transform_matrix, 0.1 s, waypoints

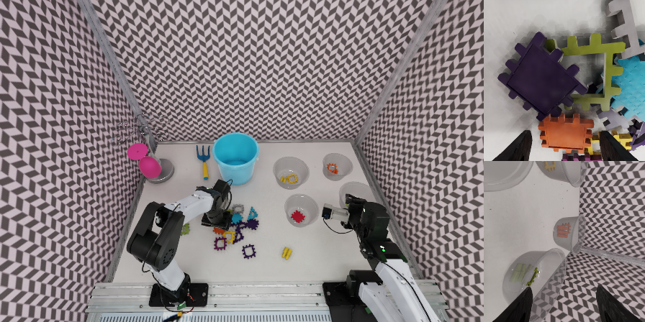R 276 -318 156, 87 -7 -48, 48 -3 88, 63. L 247 177 21, -1 -8 -100, -25 -96 8, 67. Camera -103 74 892, 63 1 -78, 0 -100 -1
right matrix: 0.077 0.479 0.874 0.276 0.997 -0.028 -0.072 -0.318 -0.010 0.877 -0.480 0.156; gripper: 0.063
left matrix: 0.967 -0.253 -0.013 0.247 -0.254 -0.964 -0.078 0.177 0.007 0.079 -0.997 0.021; gripper: 0.067

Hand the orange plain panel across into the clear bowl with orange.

right matrix: 0.081 0.475 0.876 0.276 0.997 -0.030 -0.076 -0.318 -0.010 0.879 -0.476 0.156
left matrix: 0.968 -0.251 -0.015 0.246 -0.252 -0.965 -0.079 0.177 0.006 0.081 -0.997 0.014; gripper: 0.068
